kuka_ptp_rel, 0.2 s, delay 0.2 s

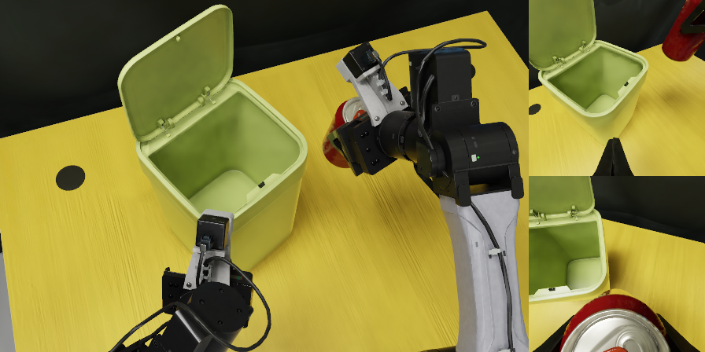R joints -9 79 114 -81 -17 -19, 309 -228 389, 69 20 -69, 28 -96 0, 65. L joints -67 61 76 -46 -34 -18, 207 -9 357, 80 -44 -42, -49 -87 -1, 0. Camera -80 32 1054, 46 -16 -87, -32 -95 0

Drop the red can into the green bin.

R: PTP_REL {A1 3.90, A2 2.46, A3 2.43, A4 0.47, A5 2.34, A6 2.13}
R: GRIP(61.1)
